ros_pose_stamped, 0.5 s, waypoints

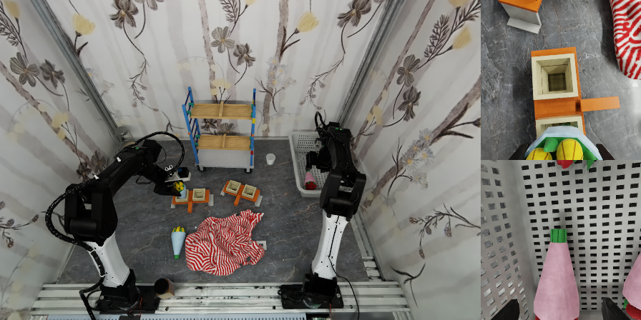R 473 -399 94, 14 8 -99, -12 -99 -10, 59. L 364 178 115, 0 -54 -84, -100 4 -2, 50. Camera -123 -67 891, 63 0 -77, -1 -100 0
right_pose: {position: {x: 0.4734, y: -0.3989, z: 0.0938}, orientation: {x: -0.995, y: 0.063, z: -0.066, w: 0.046}}
right_gripper: {position: 0.0591}
left_pose: {position: {x: 0.3645, y: 0.1784, z: 0.1150}, orientation: {x: 0.662, y: -0.694, z: 0.203, w: 0.195}}
left_gripper: {position: 0.0499}

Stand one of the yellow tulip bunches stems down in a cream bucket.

right_pose: {position: {x: 0.4734, y: -0.3989, z: 0.0938}, orientation: {x: -0.995, y: 0.064, z: -0.066, w: 0.048}}
right_gripper: {position: 0.0600}
left_pose: {position: {x: 0.3665, y: 0.1804, z: 0.1030}, orientation: {x: 0.661, y: -0.693, z: 0.210, w: 0.198}}
left_gripper: {position: 0.0379}
